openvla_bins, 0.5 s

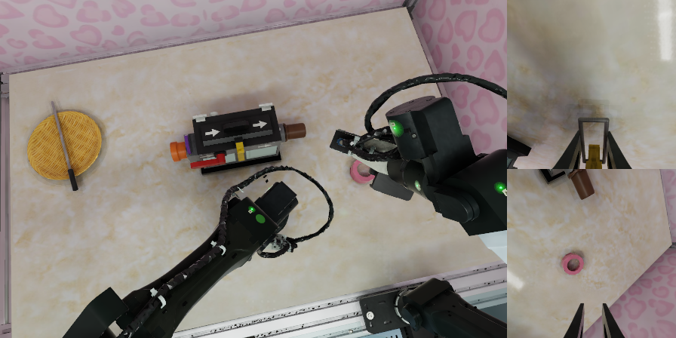R 225 -25 574, -2 -21 98, 33 -93 -19, 17. L -43 140 724, -21 18 96, -22 95 -23, 22. Camera 767, 0 -28 -96

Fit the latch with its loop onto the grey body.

128 128 128 128 128 128 43 128 107 125 160 157 72 30
